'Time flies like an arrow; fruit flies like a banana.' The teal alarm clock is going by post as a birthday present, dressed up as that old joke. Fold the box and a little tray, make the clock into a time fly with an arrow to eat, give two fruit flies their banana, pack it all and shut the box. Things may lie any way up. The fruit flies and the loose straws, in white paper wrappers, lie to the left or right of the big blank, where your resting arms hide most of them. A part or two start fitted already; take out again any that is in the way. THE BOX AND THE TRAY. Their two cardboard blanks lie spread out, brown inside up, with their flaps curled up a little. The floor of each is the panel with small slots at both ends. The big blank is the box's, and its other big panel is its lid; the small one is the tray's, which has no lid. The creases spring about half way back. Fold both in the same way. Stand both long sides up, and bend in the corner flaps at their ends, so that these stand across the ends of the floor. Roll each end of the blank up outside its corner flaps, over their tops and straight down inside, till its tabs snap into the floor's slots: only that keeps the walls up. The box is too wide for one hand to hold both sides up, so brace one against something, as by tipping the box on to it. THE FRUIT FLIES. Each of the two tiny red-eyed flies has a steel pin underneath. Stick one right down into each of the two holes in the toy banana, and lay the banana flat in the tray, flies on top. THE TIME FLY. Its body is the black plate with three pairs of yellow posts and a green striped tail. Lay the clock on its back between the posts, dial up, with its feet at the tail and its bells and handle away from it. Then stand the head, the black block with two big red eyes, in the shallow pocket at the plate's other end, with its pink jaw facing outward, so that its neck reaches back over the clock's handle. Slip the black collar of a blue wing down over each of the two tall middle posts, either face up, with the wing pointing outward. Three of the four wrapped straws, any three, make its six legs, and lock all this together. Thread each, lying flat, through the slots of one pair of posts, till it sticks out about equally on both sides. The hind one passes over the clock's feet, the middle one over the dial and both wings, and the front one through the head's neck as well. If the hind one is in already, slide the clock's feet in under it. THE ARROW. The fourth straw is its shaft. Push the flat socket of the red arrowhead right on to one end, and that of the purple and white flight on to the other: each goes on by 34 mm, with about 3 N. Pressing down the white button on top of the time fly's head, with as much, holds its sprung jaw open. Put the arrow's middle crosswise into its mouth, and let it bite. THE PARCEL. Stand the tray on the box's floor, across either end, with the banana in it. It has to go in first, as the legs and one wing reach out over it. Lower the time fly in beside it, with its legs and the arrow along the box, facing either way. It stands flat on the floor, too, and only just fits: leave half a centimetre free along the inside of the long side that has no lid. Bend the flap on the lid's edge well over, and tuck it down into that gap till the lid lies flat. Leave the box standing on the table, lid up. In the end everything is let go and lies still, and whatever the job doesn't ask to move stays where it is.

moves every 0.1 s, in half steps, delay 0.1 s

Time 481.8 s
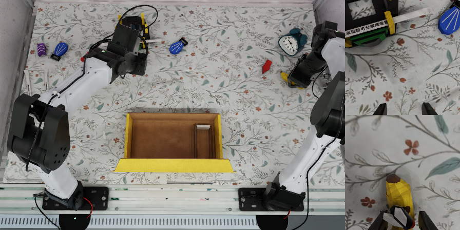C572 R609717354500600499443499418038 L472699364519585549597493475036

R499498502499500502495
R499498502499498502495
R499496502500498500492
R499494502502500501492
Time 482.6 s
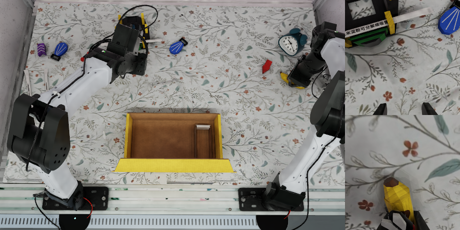C572 R609718354499600498443498418024 L472699364519585549597493475036

R499494502502500501495
R499494502502500501506
R499494502
R499494502
R499494502
R499494502
R499494502
R499494502
R499494502
R499494502
R499494502
R499494502
R499494502
R499494502
R490452498500494500500
R479408494500486500500
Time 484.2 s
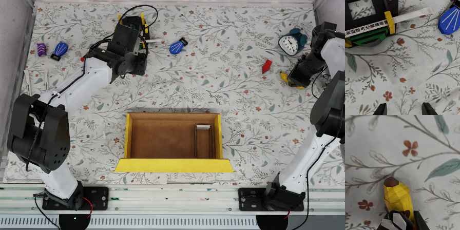C572 R609717353499600498443498418024 L472699364519585549597493475036

R456402487503472499500
R433416479501460498500
R440456473496464500500
R436490467491460501500
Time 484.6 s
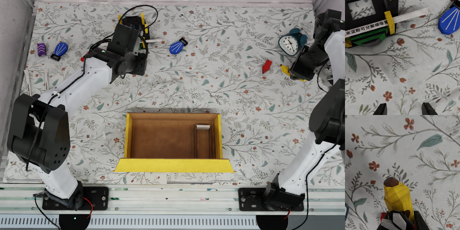C572 R605704354500600503451502413024 L472699364519585549597493475036

R433506462489456500500
R426502459492450499500
R417488466496446499500
R418482467501444498500
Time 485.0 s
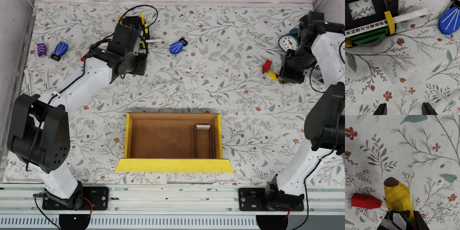C572 R591701349499600499473499404024 L472699364519585549597493475036

R422486462499444497500
R429490456498444499500
R429490456498444499500
R430490454496444499500
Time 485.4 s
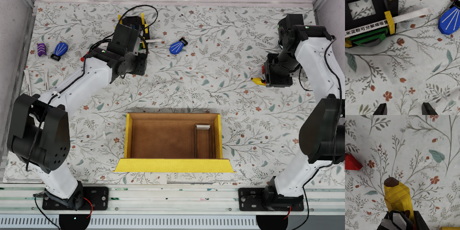C572 R578697343499600500501500400024 L472699364519585549597493475036

R430490454497444497500
R431492450497444497500
R434492449497446497500
R439492447497446497500
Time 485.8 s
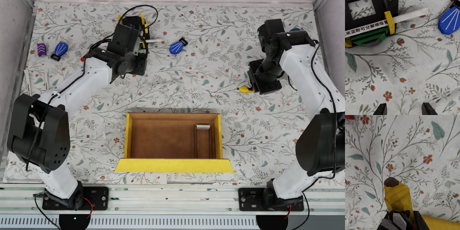C572 R566694337499600500526501403024 L472699364519585549597493475036

R441492448497446497500
R443492442497446497500
R445492441497446497500
R448492440497446497500
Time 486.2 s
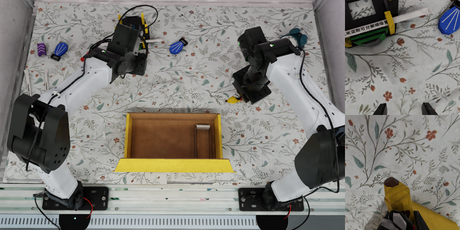C572 R554691328499600500554501416024 L472699364519585549597493475036

R447492442497446497500
R450494440497444497500
R450494440497444497500
R455494438497446497500
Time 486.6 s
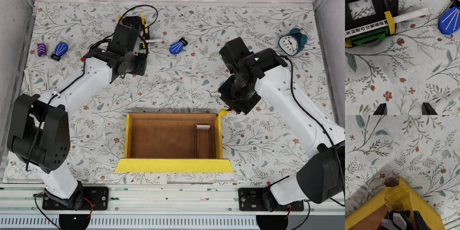C572 R544688319499600501575501434024 L472699364519585549597493475036

R457494439497446497500
R462494436497446497500
R464494437495446496500
R467494436495446496500
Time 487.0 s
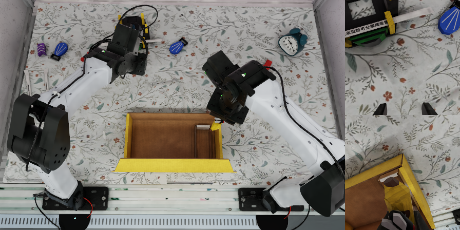C572 R537685311499600501589501455024 L472699364519585549597493475036

R466494438497446497500
R465512440497448497500
R469528446499452497500
R479536460497464497500
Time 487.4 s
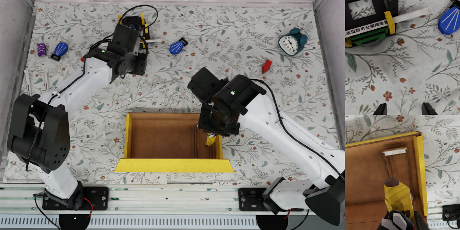C572 R530684299499600500599501484024 L472699364519585549597493475036

R485542484501478498500
R489542502504488501500
R491546507504492501500
R490540509504494501500
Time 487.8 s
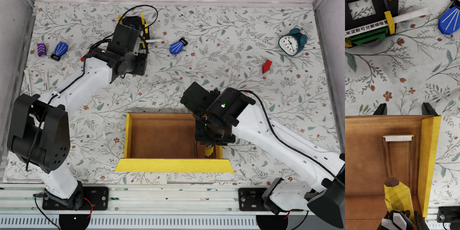C572 R528689294501600497600499495024 L472699364519585549597493475036

R490534509504494501500
R490530509504496501500
R492532505
R492532505
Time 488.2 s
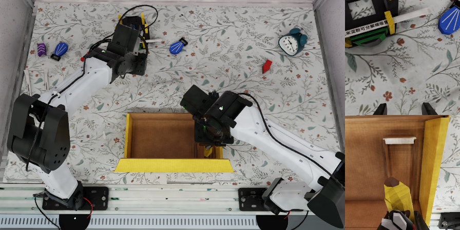C572 R528693295500600498600500496024 L472699364519585549597493475036

R494532504
R493528506
R494524504
R494518504
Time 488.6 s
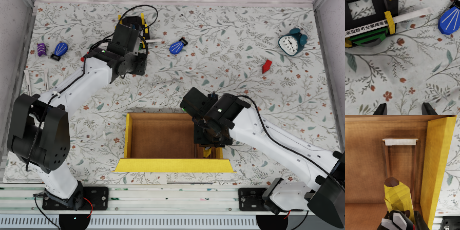C572 R528695295500600499600500496024 L472699364519585549597493475036

R497518503
R499518504
R499518504
R499518504
R499518502
R499518502
R499518502
R499516504
R499516502
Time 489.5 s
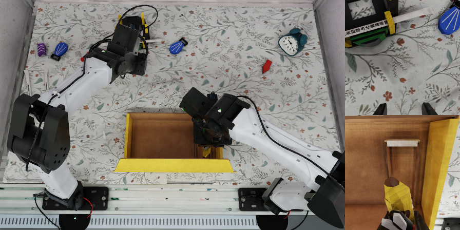C572 R527695295499600499600501496024 L472699364519585549597493475036

R499516502
R499516502
R499514502
R499514502
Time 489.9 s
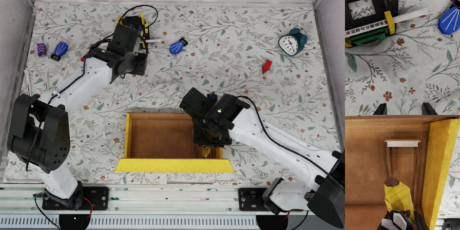C572 R527696295499600499600501496024 L472699364519585549597493475036

R499514502
R499514502
R499514502
R499514502
R499512502
R501508503
R501504503
hold
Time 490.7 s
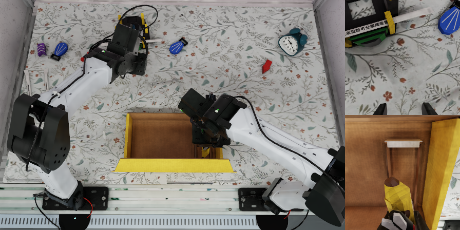C572 R527697295500600499600500497024 L472699364519585549597493475036

hold
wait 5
R499510502498500499500
R497520503494500500500
R495532502493500502500
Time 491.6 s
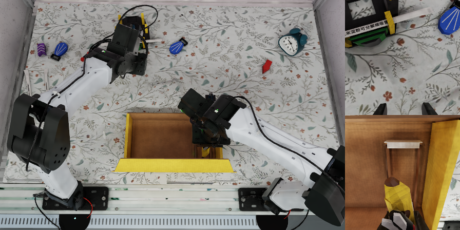C572 R527697295500600499600500497024 L472699364519585549597493475036

R495536502493500502500
R494534500496502505500
R493530502498502506500
R491524501497502507500
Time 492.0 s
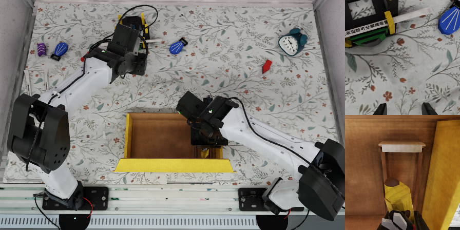C572 R527704295503600496600497499024 L472699364519585549597493475036

R490514503497502507500
R490512503497502507500
R493512502498502506500
R496516500496504505500
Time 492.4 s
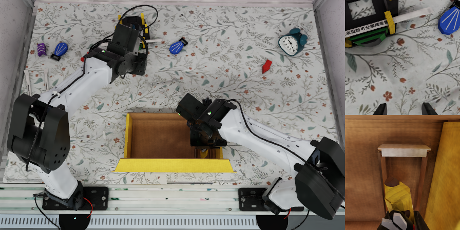C572 R527707295502600497600498499024 L472699364519585549597493475036

R496518500496504505500
R496516500496504505500
R496510500498504506500
R494504500498504506500
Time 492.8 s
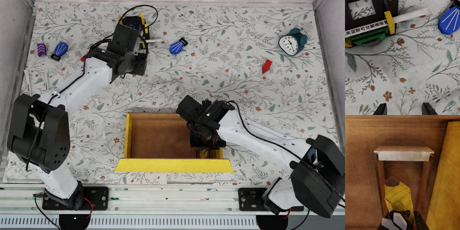C572 R527710295502600497600498499024 L472699364519585549597493475036

R494500500498504506500
R496498500496504505500
R496498499497504503500
R496498499497504503500
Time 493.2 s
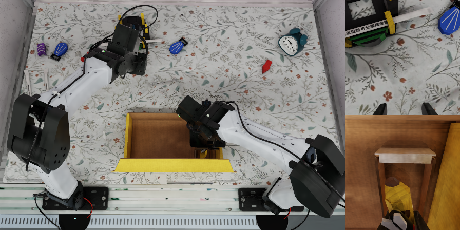C572 R526710295502600497600498499024 L472699364519585549597493475036

R496498499497504503500
R496498499497504503500
R496498499497504503500
R496498499497504503500
R496498499
R498496499
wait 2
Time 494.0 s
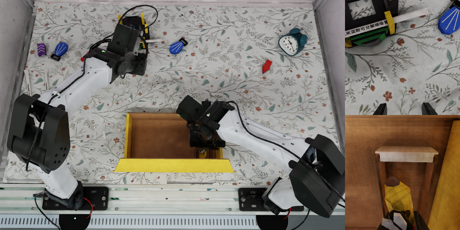C572 R526710295501600496600499499024 L472699364519585549597493475036

hold
R499504502
R499510502
R499516502
R500522500
R501520498
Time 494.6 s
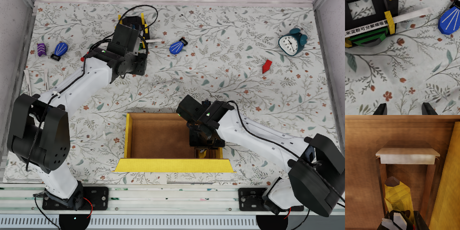C572 R526711295500600496600500498024 L472699364519585549597493475036

R500520500
R500520500
R500520500
R503516499
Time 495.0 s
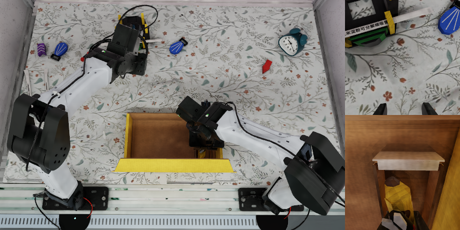C572 R526713296500600496600500498024 L472699364519585549597493475036

R504514495
R507512494
R507510492
R507510492
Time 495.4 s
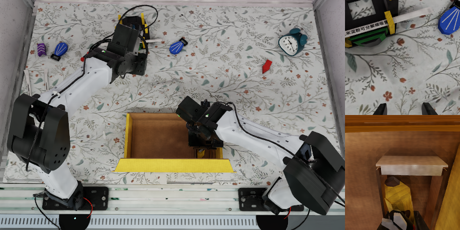C572 R525714296499600497600501497024 L472699364519585549597493475036

R507510492
R507510492
R507510492
R507510492
R507510492
R508508490
R508508490
R509506488494498498500
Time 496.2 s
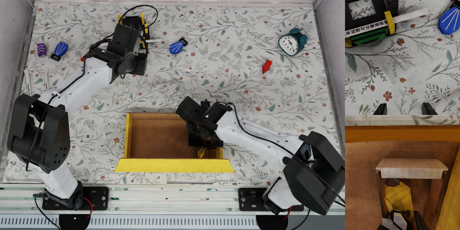C572 R525714297499600498600501497024 L472699364519585549597493475036

R509506488494498498500
R509506488494500498500
R507506488493500497500
R508504486493500497500
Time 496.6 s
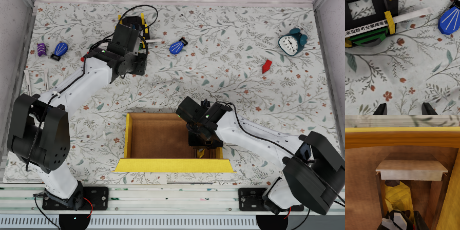C572 R525714297499600499600501497024 L472699364519585549597493475036

R508504486493500497500
R508504486493498497500
R508504486493498497500
R508504486493500497500
R508504486493500497500
R508504486493500497500
R508504486493498497500
R508504486493498497500
R508504486493500497500
R508504486493500497500
R508504486493500497500
R508504486493500497500
R508504486493498497500
R508504486493498497500
R507504488493500497500
R508504486493500497500
R508504486493500497500
R510504485493500497500
R511504483493500497500
R512504481493500497500
R514502480493500497500
R514502480493500497500
R514502480493498497500
R515502478493498497500
R515502478493500497500
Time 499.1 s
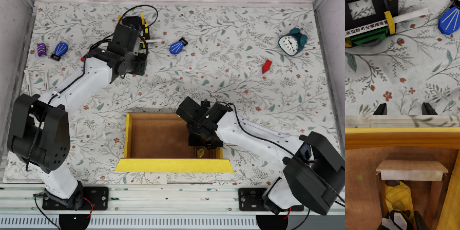C572 R525715297499600499600501497024 L472699364519585549597493475036

R515502478491500495500
R515502478491500495500
R515502478491500495500
R515502478491500495500
R515502478491500495500
R515502478491500495500
R515502478491500495500
R514502480491500495500
R514502480491500495500
R514502480491500495500
R514502480491500495500
R514502480491500495490
R514502480491500495490
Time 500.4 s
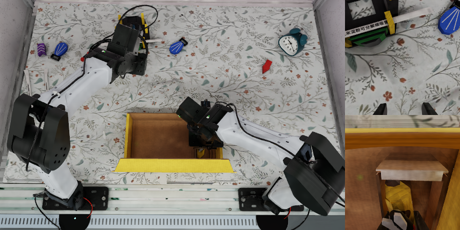C572 R525715297498600500600502498024 L472699364519585549597493475036

R513502482491500495490
R513502482491500495490
R513502482491500495490
R513502482491500496514
R513502482491500495500
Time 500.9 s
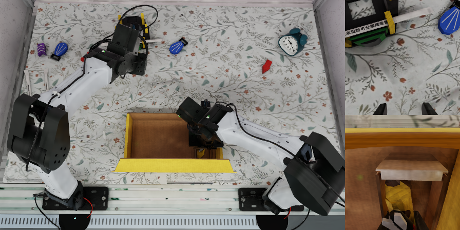C572 R525715297498600500600502498025 L472699364519585549597493475036

R513502482491500495500
R512502481493500495491
R513502482493500497492
R513502482493500497495
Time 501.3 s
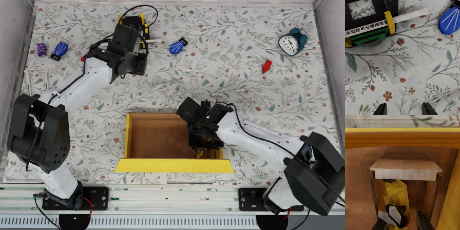C572 R525715297498600500600502498030 L472699364519585549597493475036

R513502483493500495500
R510502485493500495500
R510502485493500495500
R510502485493500495500
R510502485493500495500
R510502485493502495500
R511502487493502495500
R511502487493502495500
R512502485493502495500
R510502485493500495500
R510502485493500495500
R510502485493502495500
R510502485493502495500
R512502485493502495500
R511502487493502495500
R511502487493502495500
R506498489496500499500
R502492494499500502500
R501488496
R499482497502500505500
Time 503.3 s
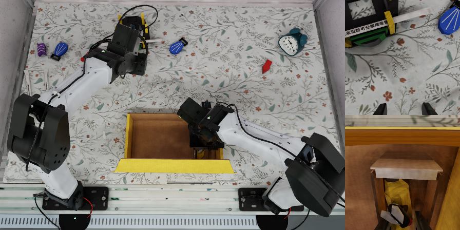C572 R526714296498600499600502498028 L472699364519585549597493475036

R496478500504500506500
R492474503507500509500
R488470510511500511500
R483468517515500512500
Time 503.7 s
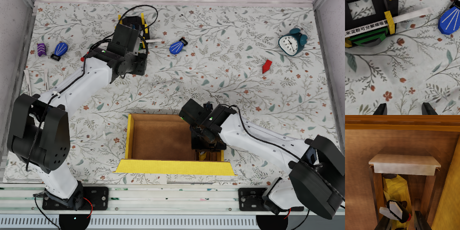C572 R527714294499600497600501498028 L472699364519585549597493475036

R478464524516500515500
R473462531520500516500
R471458536521500517500
R470456540523500517500
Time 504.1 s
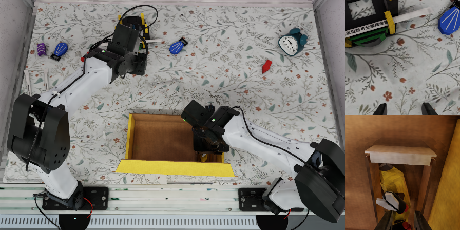C572 R528712292498600494600502498028 L472699364519585549597493475036

R472450541519500512500
R473442543514500508500
R474434546511500504500
R476436547508500501500
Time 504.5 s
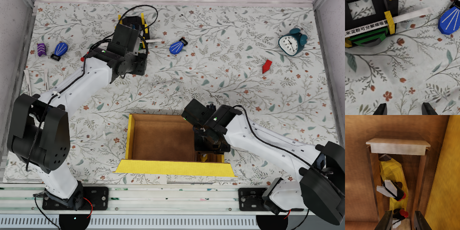C572 R529708291499600493600501497028 L472699364519585549597493475036

R482434536507498498500
R487428529509498499500
R486418527514496503500
R484414524515496506500
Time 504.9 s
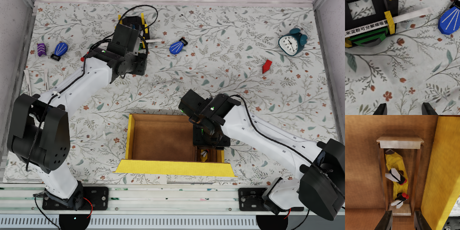C572 R528701292503599489600496496028 L472699364519585549597493475036

R482432525516496508500
R481450527518498509500
R480466529519498512500
R476468534521498512500
